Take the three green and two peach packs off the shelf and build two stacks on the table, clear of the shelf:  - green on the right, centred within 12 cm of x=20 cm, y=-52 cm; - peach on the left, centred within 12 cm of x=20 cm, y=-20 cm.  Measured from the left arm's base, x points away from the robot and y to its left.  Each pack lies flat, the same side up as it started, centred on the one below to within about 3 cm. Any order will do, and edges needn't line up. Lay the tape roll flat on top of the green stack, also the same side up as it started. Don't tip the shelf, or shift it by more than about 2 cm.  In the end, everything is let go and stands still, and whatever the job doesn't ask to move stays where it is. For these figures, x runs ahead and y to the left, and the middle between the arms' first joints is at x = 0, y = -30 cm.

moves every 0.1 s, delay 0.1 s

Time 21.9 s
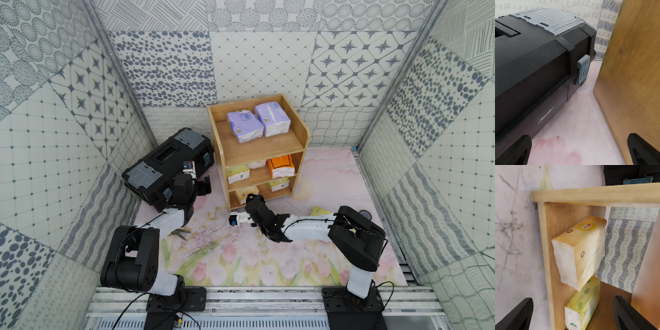C550 R501700365476557579485418555072 L445686388504545589599489501091

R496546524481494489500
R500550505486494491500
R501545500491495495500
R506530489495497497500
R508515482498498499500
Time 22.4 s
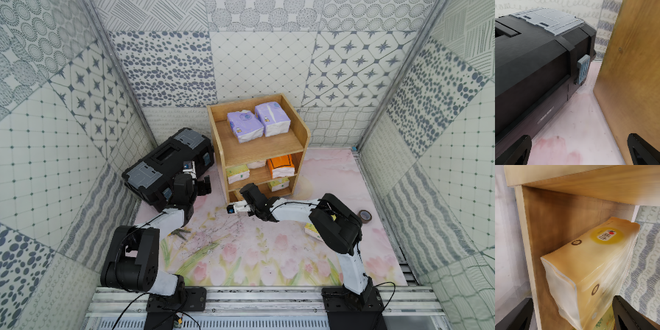C550 R499711375480569569478428566072 L445686388504545589599489501091

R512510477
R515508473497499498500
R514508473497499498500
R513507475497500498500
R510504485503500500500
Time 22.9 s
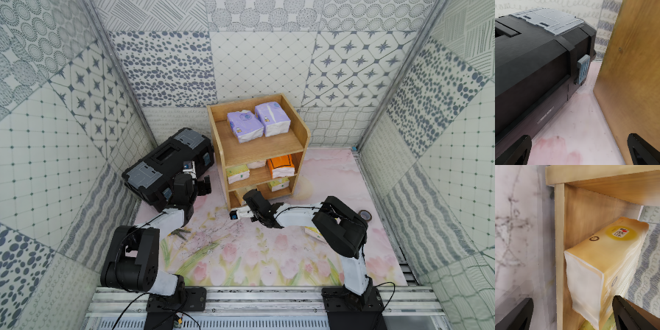C550 R503712369479569569478428565072 L445686388504545589599489501091

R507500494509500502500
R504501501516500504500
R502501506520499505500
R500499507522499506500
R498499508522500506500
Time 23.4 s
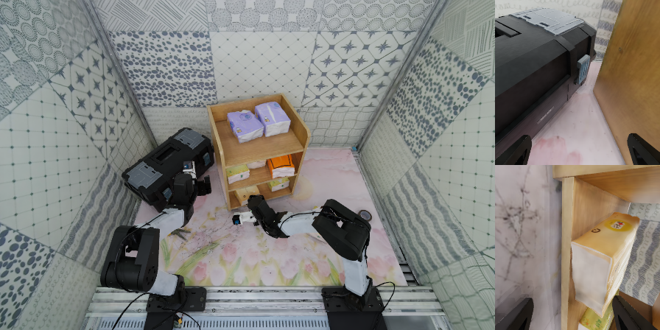C550 R504712368476557578481418554072 L445686388504545589599489501091

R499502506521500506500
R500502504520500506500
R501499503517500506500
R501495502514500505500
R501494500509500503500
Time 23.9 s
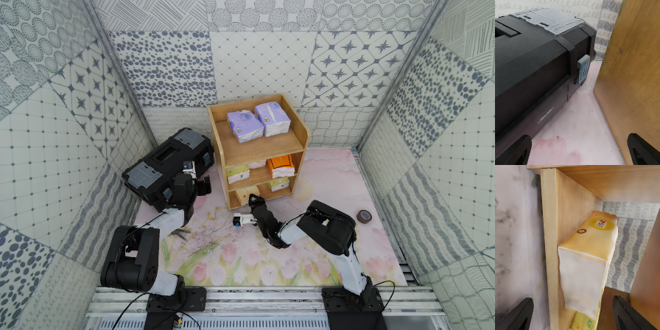C550 R504712371473536589488407534072 L445686388504545589599489501091

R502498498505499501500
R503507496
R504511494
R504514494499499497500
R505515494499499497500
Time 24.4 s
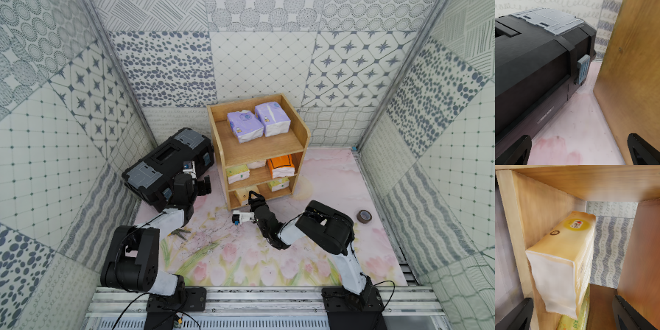C550 R503708372472527592492404526072 L445686388504545589599489501091

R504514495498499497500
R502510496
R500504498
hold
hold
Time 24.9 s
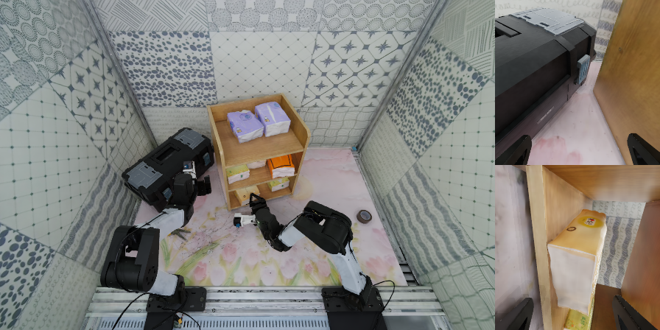C550 R504711371472529591490404527072 L445686388504545589599489501091

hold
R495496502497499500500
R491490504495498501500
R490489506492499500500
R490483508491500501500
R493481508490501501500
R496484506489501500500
